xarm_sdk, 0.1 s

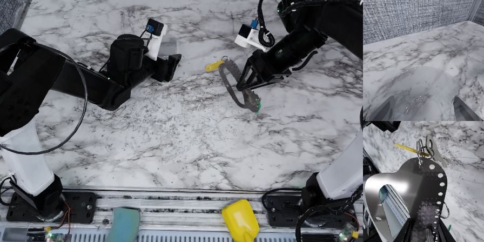R 263 -149 144, -15 59 -79, 45 -67 -58, 32. L 406 50 94, 80 -48 -36, -51 -86 2, 78. Camera -136 -7 707, 47 1 -88, 2 -100 -1
right.set_servo_cartesian([263.2, -149.0, 143.6, -143.6, -9.7, 27.0])
right.set_gripper_position(292)
left.set_servo_cartesian([405.9, 49.9, 94.1, 177.4, -68.8, -28.4])
left.set_gripper_position(704)

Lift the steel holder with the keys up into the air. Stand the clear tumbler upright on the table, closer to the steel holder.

right.set_servo_cartesian([261.3, -149.9, 159.6, -137.3, -13.5, 29.6])
right.set_gripper_position(0)
left.set_servo_cartesian([402.0, 20.5, 86.3, 178.8, -66.8, -34.3])
left.set_gripper_position(606)
